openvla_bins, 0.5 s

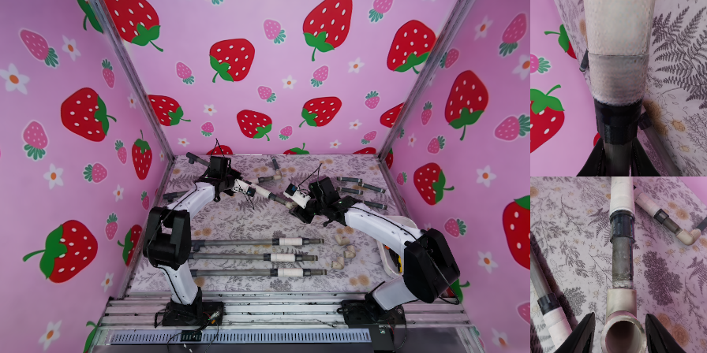R 116 121 877, -53 13 84, 52 -73 44, 48. L -108 18 976, 38 -3 92, -36 92 18, 21. Camera 894, -2 -64 -77

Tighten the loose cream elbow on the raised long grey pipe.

128 128 128 127 128 129 0 128 127 128 130 128 129 0
